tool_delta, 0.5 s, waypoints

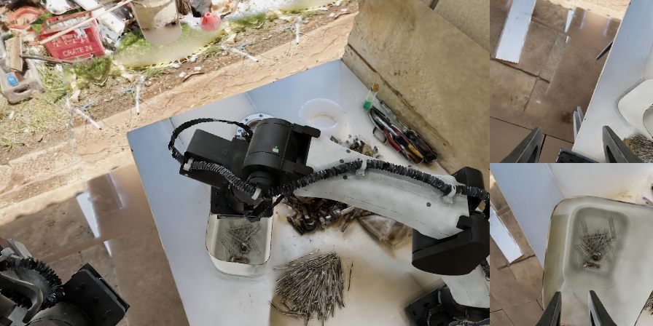R -23 528 215, -22 97 14, 98 22 3, 26. L -205 404 34, -34 89 32, 68 0 73, 60. Camera 713, 0 86 51, 100 0 0

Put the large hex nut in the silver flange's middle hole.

R479510503495500516499 L500500500500500500501
